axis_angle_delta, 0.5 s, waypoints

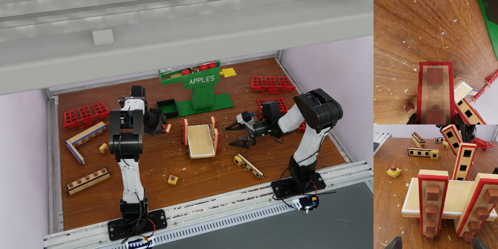R 239 -115 85, 17 95 -25, 99 -15 7, 71. L 341 130 91, 15 -60 -79, 65 -54 53, 31. Camera -598 311 1164, 65 -19 -74, -27 -96 1

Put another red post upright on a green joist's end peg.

right position: -0.8 -0.1 -1.0; rotation: -0.11 0.99 -0.05 3.2; gripper: 7.1
left position: -5.4 -1.8 -1.6; rotation: -0.18 0.89 0.41 29.4; gripper: 0.0
